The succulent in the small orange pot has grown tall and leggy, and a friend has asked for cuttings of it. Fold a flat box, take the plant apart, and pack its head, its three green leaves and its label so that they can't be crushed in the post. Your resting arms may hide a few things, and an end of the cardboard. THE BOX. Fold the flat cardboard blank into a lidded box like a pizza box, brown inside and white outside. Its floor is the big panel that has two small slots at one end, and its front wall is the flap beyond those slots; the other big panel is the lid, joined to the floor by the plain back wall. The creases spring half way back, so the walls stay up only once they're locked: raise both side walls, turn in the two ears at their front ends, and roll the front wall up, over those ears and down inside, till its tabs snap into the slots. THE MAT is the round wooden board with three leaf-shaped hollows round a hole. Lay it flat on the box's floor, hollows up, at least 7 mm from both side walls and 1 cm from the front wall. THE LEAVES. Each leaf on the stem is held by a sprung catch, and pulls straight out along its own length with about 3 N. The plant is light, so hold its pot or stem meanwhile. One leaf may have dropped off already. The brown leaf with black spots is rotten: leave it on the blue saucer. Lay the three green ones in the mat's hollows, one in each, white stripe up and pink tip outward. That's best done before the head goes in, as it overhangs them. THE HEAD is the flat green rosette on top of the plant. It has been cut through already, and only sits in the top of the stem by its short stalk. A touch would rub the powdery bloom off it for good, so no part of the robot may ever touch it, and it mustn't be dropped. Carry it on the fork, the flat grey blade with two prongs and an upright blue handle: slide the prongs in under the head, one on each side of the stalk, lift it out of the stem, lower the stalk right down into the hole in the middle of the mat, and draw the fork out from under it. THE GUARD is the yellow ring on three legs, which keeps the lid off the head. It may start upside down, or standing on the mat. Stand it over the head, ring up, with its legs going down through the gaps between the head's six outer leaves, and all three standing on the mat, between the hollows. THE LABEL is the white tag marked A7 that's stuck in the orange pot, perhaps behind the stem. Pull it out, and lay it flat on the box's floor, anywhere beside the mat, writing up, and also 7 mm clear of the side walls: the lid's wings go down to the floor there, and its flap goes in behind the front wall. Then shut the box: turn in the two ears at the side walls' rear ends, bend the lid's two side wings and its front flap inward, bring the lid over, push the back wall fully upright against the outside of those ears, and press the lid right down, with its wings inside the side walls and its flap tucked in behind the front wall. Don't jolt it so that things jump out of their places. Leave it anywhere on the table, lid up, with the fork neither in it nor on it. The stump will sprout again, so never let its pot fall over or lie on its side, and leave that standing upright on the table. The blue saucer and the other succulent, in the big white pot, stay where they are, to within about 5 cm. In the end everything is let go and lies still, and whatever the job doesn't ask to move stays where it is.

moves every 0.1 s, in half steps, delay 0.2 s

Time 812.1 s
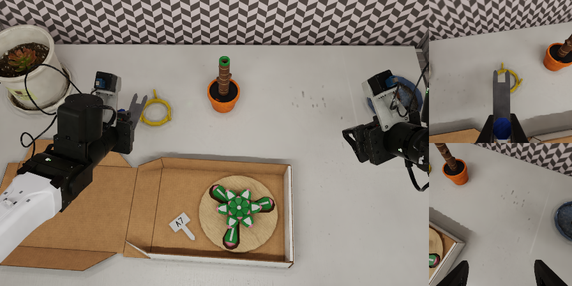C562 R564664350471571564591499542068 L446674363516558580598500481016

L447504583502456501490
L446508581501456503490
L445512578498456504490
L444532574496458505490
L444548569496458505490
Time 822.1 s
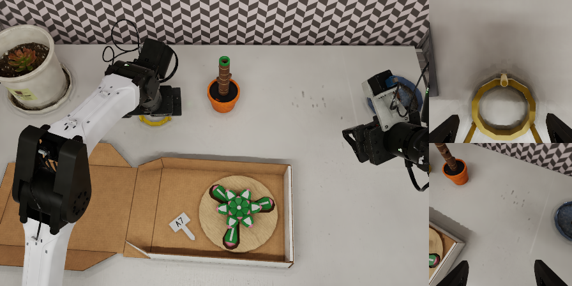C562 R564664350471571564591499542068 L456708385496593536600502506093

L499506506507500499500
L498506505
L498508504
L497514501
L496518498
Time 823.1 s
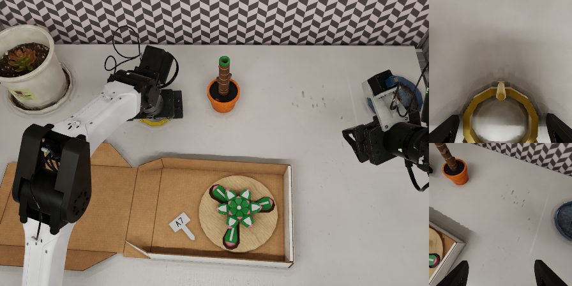C562 R564664350471571564591499542068 L456711387497591540600500506093

L494514495
L494512495
L495510496
L494510493
L494510493
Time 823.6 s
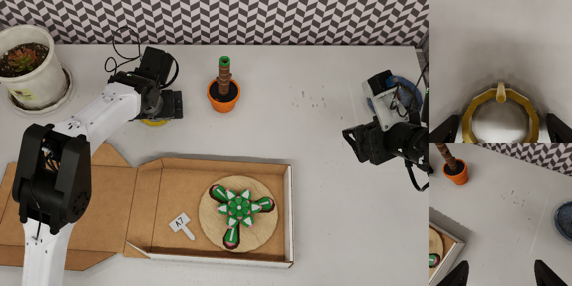C562 R564664350471571564591499542068 L456712387497591541600500506093

L495510491
L495510491
L495510491
L494510489
L493512486
L492514483496502500500
L493516481493504501500
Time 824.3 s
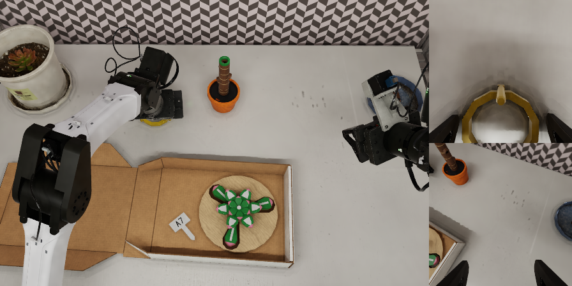C562 R564664350471571564591499542068 L456712388497591542600500506093

L493514481493504501500
L496514485491504500500
L495514482491502500500
L495514482491502500500
L497514483491502500500
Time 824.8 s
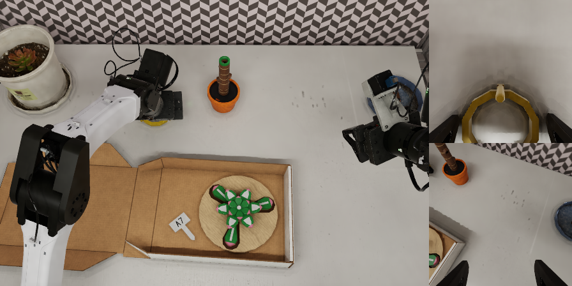C562 R564664350471571564591499542068 L456712387498590544600500505093

L496514485491502500500
L496514485491502500500
L496514485491502500500
L496514485491502500500
L496512485493502501467
L496514485493502501467
L496514485493500501481
L495514487493500501485
L495514487493500501485
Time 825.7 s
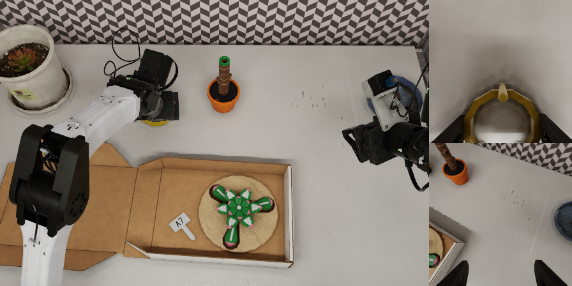C562 R564664350471571564591499542068 L456712387498590544600500504076

L495514487493500501485
L495514487493500501490
L495512487493500501490
L495512487493500501490
L495514487493500501490
L495514487493500501490
L495514487493500501490
L495512487493500501490
L495512487493500501490
R478496490500500515505 L496488489493500501490
R459490479501500531505 L494462493493500501490
R444488472502500543505 L496432494493500501490
R439478470505500546500 L497406501
R442470478508500541500 L500396515
R444468483508498541500 L503382521511498496490
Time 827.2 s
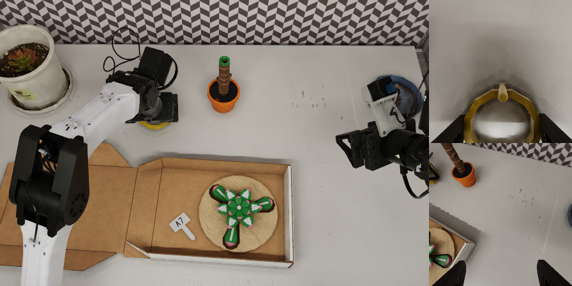C562 R561666347464568563591510541074 L456710384498593536600501503076

R447472482507498538500 L504372520511498494490
R447474482506498540500 L505362518512496492490
R458476485506498531500 L505384518513496495490
R450470484508498536505 L514400498506494481490
R442468478509500544505 L526416477499492469490
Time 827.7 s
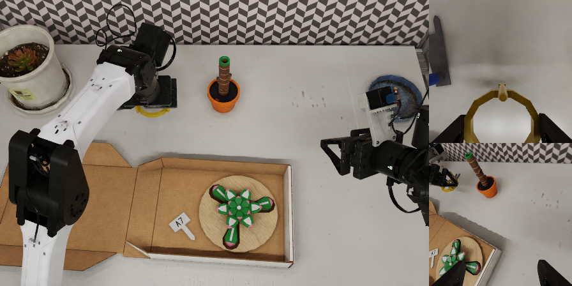C562 R552664342450558564587529541074 L457694384499594534600500502076

R428468469507498552506 L538414465494490455490
R426462469507498556500 L544398467497488448490
R428454474510500560500 L547386469500488443490
R429452477510500560500 L547386469501488441490
R431448477512502560505 L549398465498488442490
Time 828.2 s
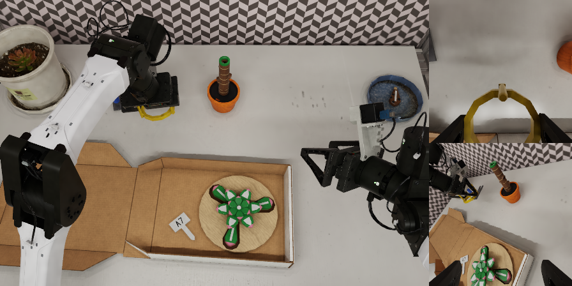C562 R541664337437543565576550541082 L462689376514596523598484506076

R433442478512502560500 L552406464495488443490
R437440478514504561505 L553408465493488442490
R441438480514508561500 L555404466496488441490
R445436481516510562500 L554400468497488439490
R447432482516510562500 L555396470500488438490
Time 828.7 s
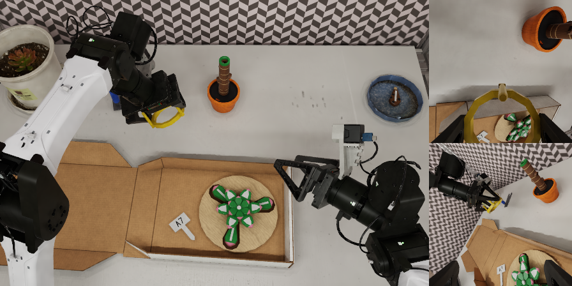C562 R526663330425520563554573541088 L469680365541590512589457518076

R451434487515512564505 L555394475500488436490
R453432487514514566505 L557394476500488436490
R453428512515516555500 L556394477500490436490
R453420536515516544500 L556392477502490437490
R478420538516516532500 L545402494509492451490
